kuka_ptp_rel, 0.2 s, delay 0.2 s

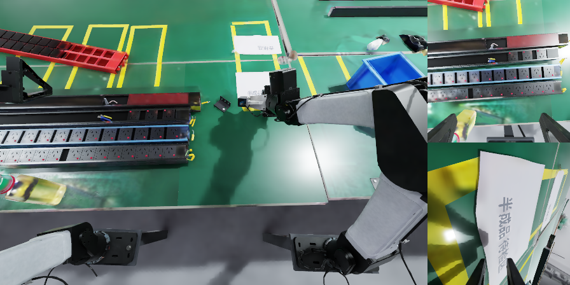R joints 19 120 64 11 13 -79, 495 -180 28, 73 2 -68, 68 3 73, 25. L joints 13 76 97 -84 5 12, 269 355 319, 47 1 -88, -1 -100 -2, 95. Camera 59 1 563, 42 2 -91, 3 -100 -1

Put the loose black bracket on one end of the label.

R: PTP_REL {A1 1.13, A2 -6.14, A3 -1.08, A4 -6.04, A5 -0.36, A6 2.79}
R: GRIP(32.1)
